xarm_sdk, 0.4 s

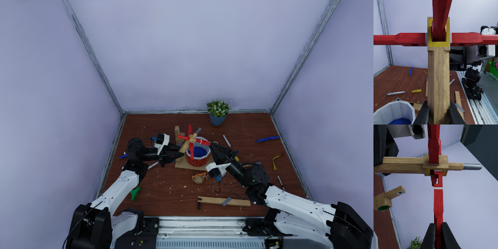R 240 -38 339, 67 69 29, 8 -46 88, 11. L 234 91 303, 6 -100 4, -100 -6 7, 24. Camera -104 50 895, 64 3 -77, 1 -100 -3
right.set_servo_cartesian([239.6, -38.2, 338.7, 71.6, -21.2, 142.7])
right.set_gripper_position(102)
left.set_servo_cartesian([234.0, 90.9, 302.8, 63.5, -85.3, 30.0])
left.set_gripper_position(218)

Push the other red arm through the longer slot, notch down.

right.set_servo_cartesian([236.9, -19.6, 355.3, 70.6, -21.2, 143.9])
right.set_gripper_position(82)
left.set_servo_cartesian([234.1, 90.9, 299.9, 69.5, -84.3, 24.0])
left.set_gripper_position(0)
